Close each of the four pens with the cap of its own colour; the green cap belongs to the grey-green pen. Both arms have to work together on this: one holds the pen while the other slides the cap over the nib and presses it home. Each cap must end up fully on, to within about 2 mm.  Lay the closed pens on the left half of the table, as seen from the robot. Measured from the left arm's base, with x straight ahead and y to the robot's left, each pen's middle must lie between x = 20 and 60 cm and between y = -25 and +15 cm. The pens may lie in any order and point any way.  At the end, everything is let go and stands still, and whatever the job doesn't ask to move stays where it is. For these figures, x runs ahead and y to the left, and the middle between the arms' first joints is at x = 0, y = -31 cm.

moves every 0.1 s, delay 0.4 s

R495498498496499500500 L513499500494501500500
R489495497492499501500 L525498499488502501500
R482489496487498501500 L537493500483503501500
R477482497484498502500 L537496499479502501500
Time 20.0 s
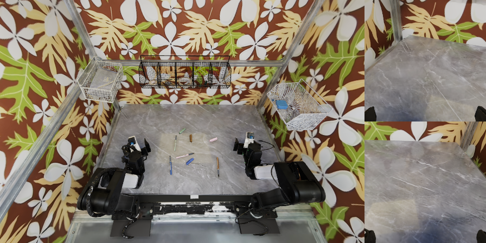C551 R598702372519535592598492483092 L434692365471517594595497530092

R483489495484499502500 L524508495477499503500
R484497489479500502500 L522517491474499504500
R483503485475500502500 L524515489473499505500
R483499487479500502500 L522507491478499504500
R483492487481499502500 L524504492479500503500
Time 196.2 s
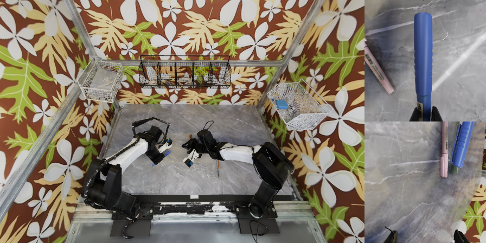C551 R504703361433567532441426533049 L465706343516598509565496425011

R516514518495504483500 L471499495500516499490
R518515515494503482500 L473500495500517499490
R519517515493503481500 L471501496501518498490
R519516520494504479500 L463501497501518498490
R518514515495503482500 L472501498500516498490
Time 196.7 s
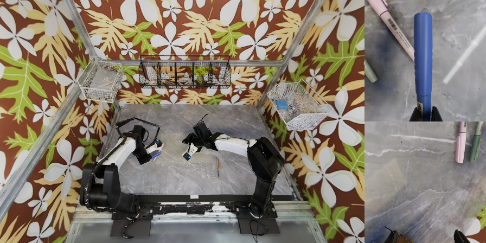C551 R506705369446578531431438537049 L449706342515599508553499415011

R520515514494503481500 L476508500500518498490
R521516515493504480500 L477514502501519498490
R521516518493504479500 L473519502502517498490
R521515512494503482500 L480515503503514498490
R523515509493503481500 L491517503503510498490
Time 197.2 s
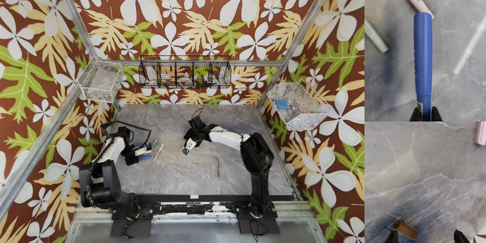C551 R508707376461587529423452542049 L436708341515599506538500407011

R523514509493503481500 L500520500501507498490
R521513512494503481500 L502522498500504498490
R522514508494503482500 L502520499
R523514504493502483500 L501516500
R522513502493502485500 L501512500
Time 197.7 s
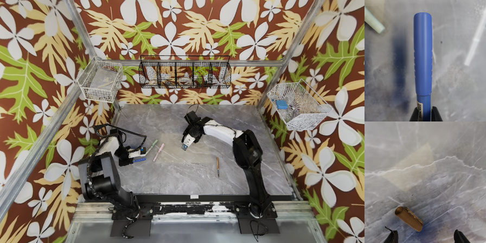C551 R510709384477593527418466546049 L428714342515599506524502403011

R521512502494502486500 L502510499
R521512502494502486500 L502508499
R520512503494502486500 L502508497498499497490
R519511502495502487500 L502508496498499497490
R519511498495501489500 L503507496498499497490
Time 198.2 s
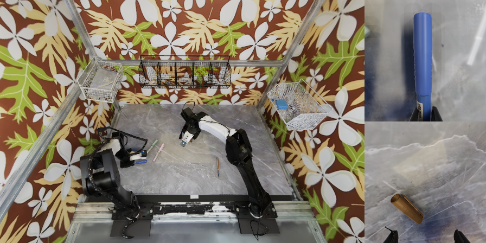C551 R511711389489596525415477548049 L428719342515599506522503402011

R518510495495501490500 L503505495498499497490
R516508495495501492500 L503504496498499497490
R514508497496500493500 L503504495498499497490
R514509496496500494500 L503504495498499497490
R513509497496500494500 L503503496498499497490
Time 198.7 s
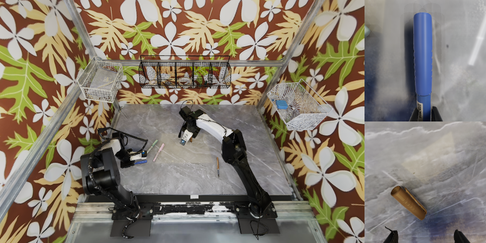C551 R513712391496597524415484550049 L427721343515599507522504402011

R511508498497500495500 L503502498
R508506498498500496500 L503501499
R504502498 L503500499
L502500499
L501500499
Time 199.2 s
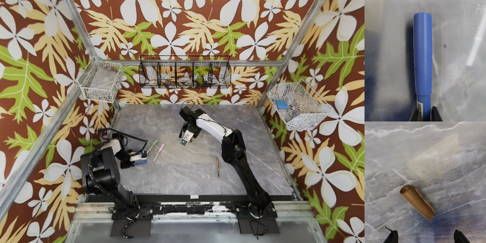C551 R515713391500598521414489551049 L428722342516599506523502403011

hold
hold
hold
hold
hold
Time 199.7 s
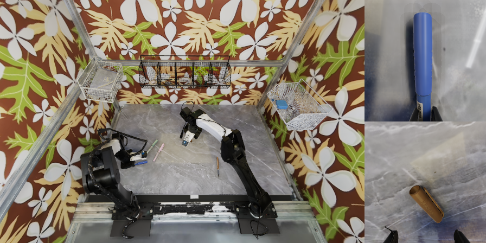C551 R517714390502598520414492550049 L428722342517598505523501403011

hold
R496501500 L500498499500500501520
R494503500 L500497499500500501520
R492511501 L500490499500500501516
R492519502 L500483501
R493525502 L499483503
R494527501 L497484507503500502500
R496525500 L497488507504500502500
R496521500 L498491507504500502500
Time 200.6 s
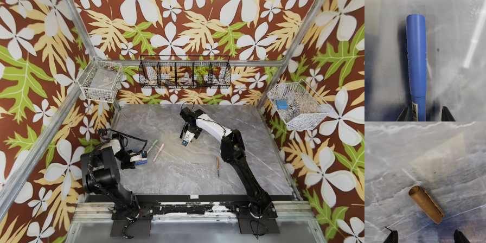C551 R516716390502598520414492550049 L429722340518598502523498403029

R496517500 L498492507504501502500
R497515499 L497492507504500502500
R498516497499501500500 L497493507504500502500
R499517496498501499500 L498495506
R500517495497501499500 L499498503
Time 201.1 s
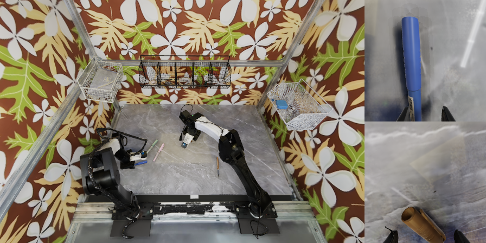C551 R516722391502598521414491550049 L429719340518598502523498403029

R500519493497501499500 L498499502
R500520493497501499500 L498500502
R501521493496501498500 L498500502
R501520493496502499500 L502490500501503501500
R501520493496502499500 L506480499501505501500
